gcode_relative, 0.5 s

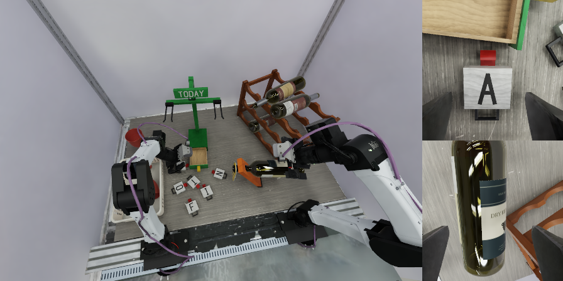R 186 -210 263, 32 47 -82, 95 -18 27, 87. L 352 217 33, -1 -58 -81, -100 -1 2, 74. Camera -27 107 824, 53 -8 -84, -17 -99 -1

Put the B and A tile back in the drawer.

T1 G91 G1 X0.0 Y0.0 Z0.0 A0.0 B0.0 C0.0 S88.0
T2 G91 G1 X0.3 Y0.3 Z-8.4 A0.0 B-0.2 C-0.3 S74.2
